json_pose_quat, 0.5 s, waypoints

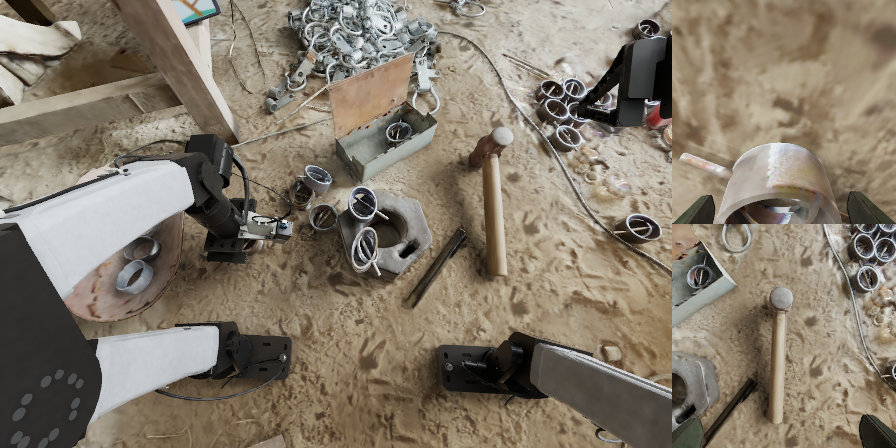R 280 -272 307, 49 1 -87, 2 -100 1, 92. L 214 249 16, 0 2 -100, -100 1 0, 80. Camera 38 26 542, 38 6 -92, 5 -100 -4
{"right": {"position": [0.280, -0.272, 0.307], "rotation": [0.000, -0.968, -0.012, -0.251], "gripper": 0.092}, "left": {"position": [0.214, 0.249, 0.016], "rotation": [0.007, -0.704, 0.710, 0.007], "gripper": 0.080}}

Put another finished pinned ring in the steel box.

{"right": {"position": [0.280, -0.271, 0.307]}, "left": {"position": [0.215, 0.246, 0.016], "rotation": [0.003, -0.700, 0.714, 0.001], "gripper": 0.018}}
